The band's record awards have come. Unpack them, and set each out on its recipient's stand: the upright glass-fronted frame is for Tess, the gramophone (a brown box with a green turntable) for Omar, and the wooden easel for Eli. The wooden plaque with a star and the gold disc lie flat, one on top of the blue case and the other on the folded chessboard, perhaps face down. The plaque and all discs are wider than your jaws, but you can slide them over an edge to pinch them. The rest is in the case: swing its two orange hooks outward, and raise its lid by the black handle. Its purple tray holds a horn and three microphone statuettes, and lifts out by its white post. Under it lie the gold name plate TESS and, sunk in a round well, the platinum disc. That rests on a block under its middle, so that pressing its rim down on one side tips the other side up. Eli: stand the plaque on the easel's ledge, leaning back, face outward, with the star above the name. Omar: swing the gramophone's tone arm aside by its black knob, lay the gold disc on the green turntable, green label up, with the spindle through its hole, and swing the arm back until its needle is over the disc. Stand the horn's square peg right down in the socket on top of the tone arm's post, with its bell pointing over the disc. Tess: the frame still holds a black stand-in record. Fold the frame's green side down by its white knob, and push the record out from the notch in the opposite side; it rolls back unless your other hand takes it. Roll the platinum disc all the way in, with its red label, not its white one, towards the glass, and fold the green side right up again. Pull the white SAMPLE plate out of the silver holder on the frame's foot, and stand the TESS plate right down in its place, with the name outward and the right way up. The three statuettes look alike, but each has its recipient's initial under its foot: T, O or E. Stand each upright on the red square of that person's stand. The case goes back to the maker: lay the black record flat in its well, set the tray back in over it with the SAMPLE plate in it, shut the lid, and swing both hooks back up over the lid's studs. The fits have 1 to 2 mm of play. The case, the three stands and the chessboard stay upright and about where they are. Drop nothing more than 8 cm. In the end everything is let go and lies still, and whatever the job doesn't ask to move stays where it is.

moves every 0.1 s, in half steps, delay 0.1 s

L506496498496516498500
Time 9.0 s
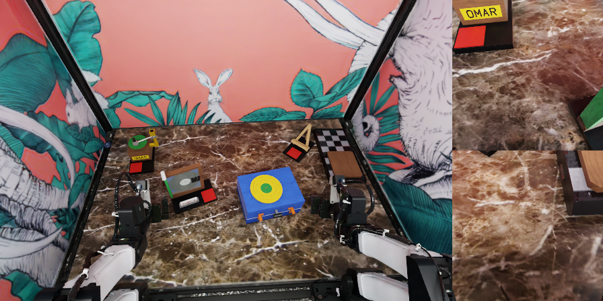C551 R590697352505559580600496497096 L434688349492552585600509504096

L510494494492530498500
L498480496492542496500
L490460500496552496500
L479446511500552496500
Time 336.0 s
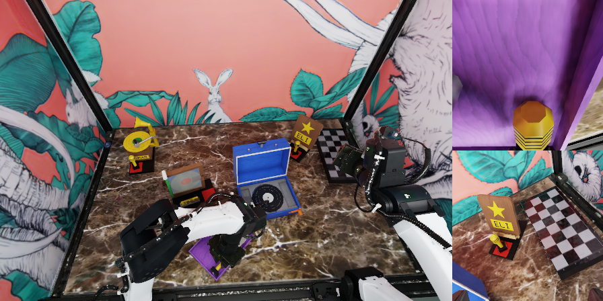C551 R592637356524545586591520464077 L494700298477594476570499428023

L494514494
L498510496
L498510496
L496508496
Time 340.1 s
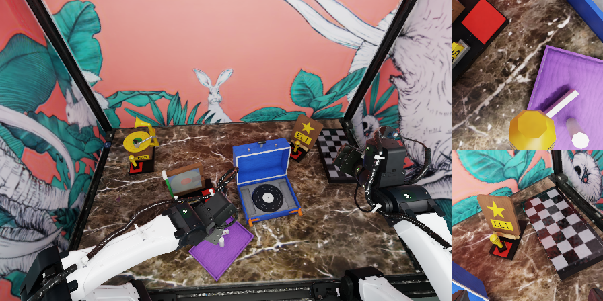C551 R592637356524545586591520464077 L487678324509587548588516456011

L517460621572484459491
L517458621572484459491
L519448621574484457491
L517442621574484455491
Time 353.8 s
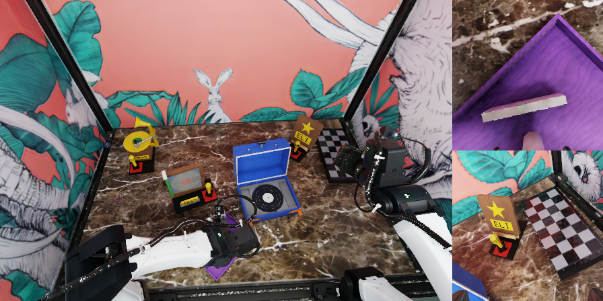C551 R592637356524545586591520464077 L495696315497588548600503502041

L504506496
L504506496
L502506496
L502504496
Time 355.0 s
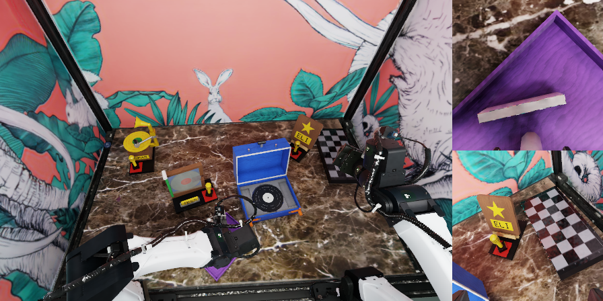C551 R592637356524545586591520464077 L496697315498588548600502501041

L500500500500502500460
L500498500500500500481
L500498500500500500486
L500498500500500500486
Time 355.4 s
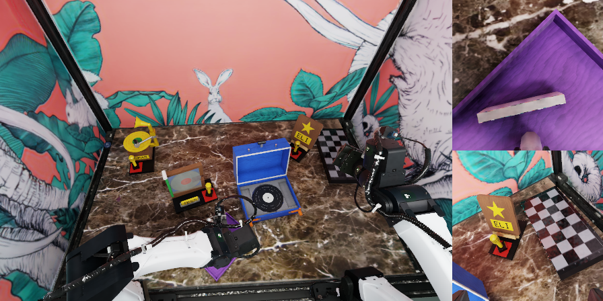C551 R592637356524545586591520464077 L496697315498588548600502501016

L500498500500500500486
L494466498
L490432496498500502490
L494422496
L506420502502502498490
L513428513502508500490
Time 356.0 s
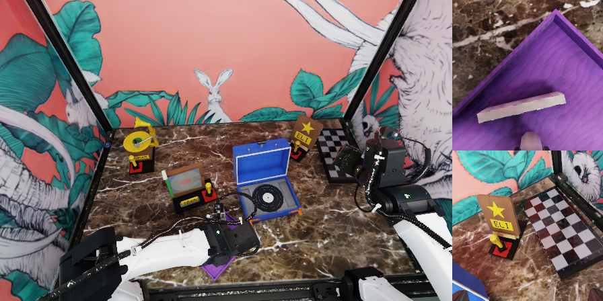C551 R592637356524545586591520464077 L495691314497589546600503500016

L517430521500512504490
L529420529500516502490
L534414538502516500490
L538426540502518500490
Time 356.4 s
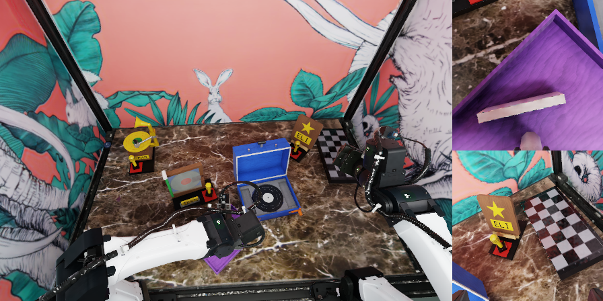C551 R592637356524545586591520464077 L499680317500588547600503494016

L540434542502518500490
L550446548504522498490
L560450555506524496490
L546464542504518496490
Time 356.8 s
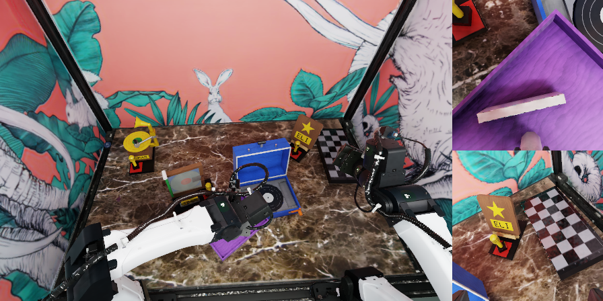C551 R592637356524545586591520464077 L506672324505588547599502485016

L552470546506520494490
L558472553506522492490
L573474567508524490490
L583478574509526488490
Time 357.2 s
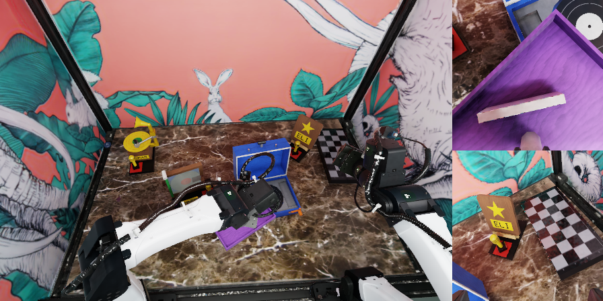C551 R592637356524545586591520464077 L512670329509588546597503475016

L585484574509528488490
L583488572509530488490
L583490574509530488490
L583492574511530488490
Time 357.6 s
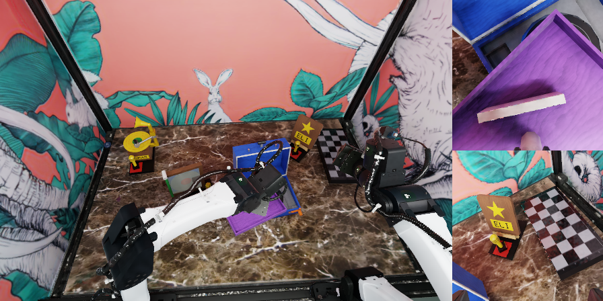C551 R592637356524545586591520464077 L522672339516588545593503462016

L585492576511530488490
L583494576510530490490
L579492574508528490490
L571488569509524488490
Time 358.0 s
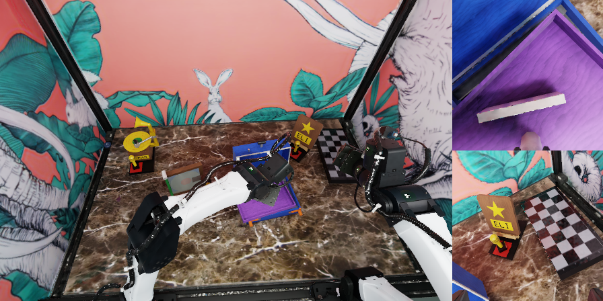C551 R592637356524545586591520464077 L532676349522588542586503449016

L552484550509516488490
L531494531506510492490
L519502519504504494490
L515508517502500494490
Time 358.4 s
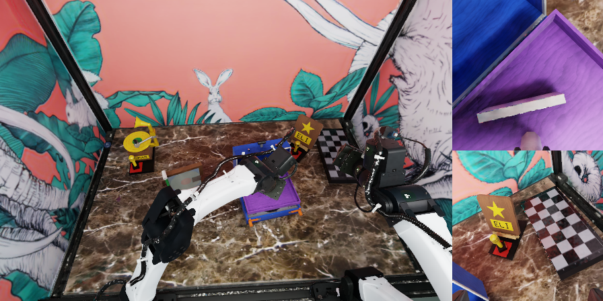C551 R592637356524545586591520464077 L537678354526588541582503442016

L513512517
L513508517502498494490
L511508517
L511510517502498496490
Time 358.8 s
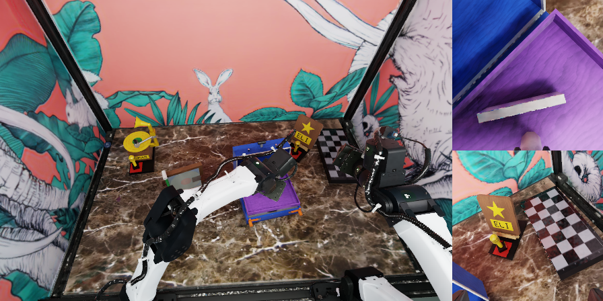C551 R592637356524545586591520464077 L537680354525588540581503442016

L509512516
L509516514
L509516514502498496490
L509510516
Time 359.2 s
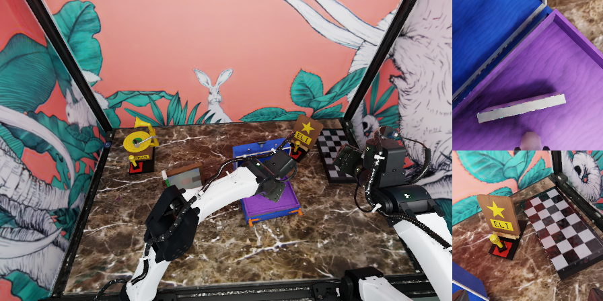C551 R592637356524545586591520464077 L537682354524589539581503442016

L511504517
L511498517504498494490
L511496517504498494490
L511496517504498494490
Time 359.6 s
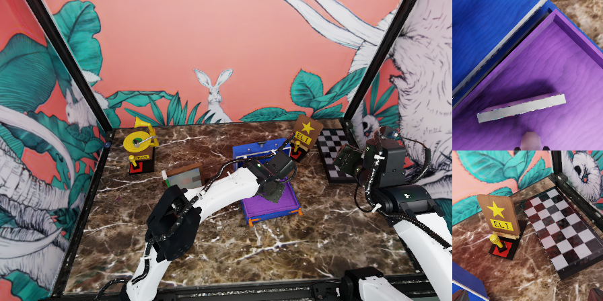C551 R592637356524545586591520464077 L537684354523589538581504442016

L511496517504498494490
L509494514504498494490
L507492512502498494490
L506490510
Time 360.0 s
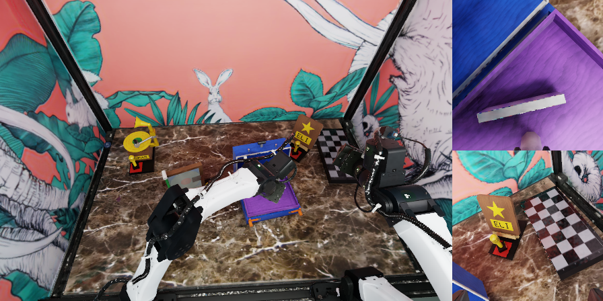C551 R592637356524545586591520464077 L538685355524589539582503442016

L506490506
L506492502
L506494500
L502496498
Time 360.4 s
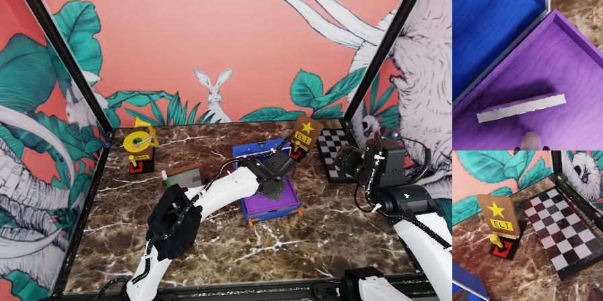C551 R592637356524545586591520464077 L538684356525588540582503443016

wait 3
L513472487504506496490
L523444475506510490490
L517462483506506492490
L508478492504502496490
L498490504504498498490
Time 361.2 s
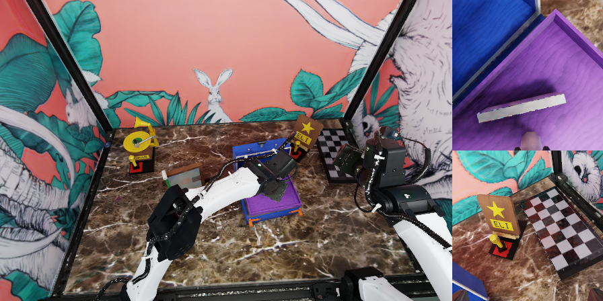C551 R592637356524545586591520464077 L540683355527588540581502441016

L494498508
L494502508502496500490
L492508508
L490514508502494504490
